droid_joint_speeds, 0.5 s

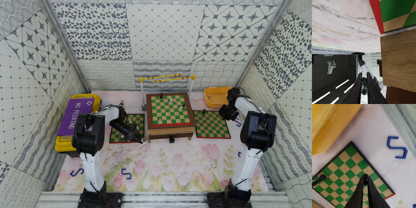R joints -11 124 97 -49 4 29, 458 -406 52, 19 -11 -97, -65 -76 -4, 8. L joints -9 117 77 -73 54 -58, 275 125 94, -36 -78 -51, 89 -45 5, 9. Camera -99 49 879, 63 -1 -78, 0 -100 1

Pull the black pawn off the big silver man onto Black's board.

[0.00, -0.01, -0.01, 0.00, 0.00, 0.01, 1.00, 0.00, 0.00, 0.00, 0.00, 0.00, 0.00, 1.00]
